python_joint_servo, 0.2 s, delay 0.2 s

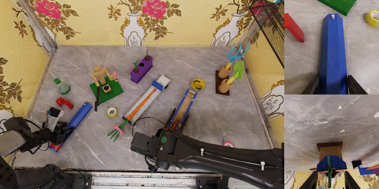R joints 70 90 57 -59 31 -77, 168 -98 96, 48 -20 -86, 51 86 8, 43. L joints 42 83 24 -21 45 63, 227 351 24, 57 -44 -70, -47 -87 16, 48. Camera 10 -9 726, 49 3 -87, 2 -100 -2
right.servo_j([1.218, 1.567, 1.001, -1.038, 0.538, -1.350])
right.gripper.move(0.043)
left.servo_j([0.730, 1.448, 0.418, -0.359, 0.786, 1.096])
left.gripper.move(0.048)

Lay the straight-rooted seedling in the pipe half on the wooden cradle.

right.servo_j([1.256, 1.323, 0.983, -1.074, 0.519, -1.338])
right.gripper.move(0.076)
left.gripper.move(0.003)
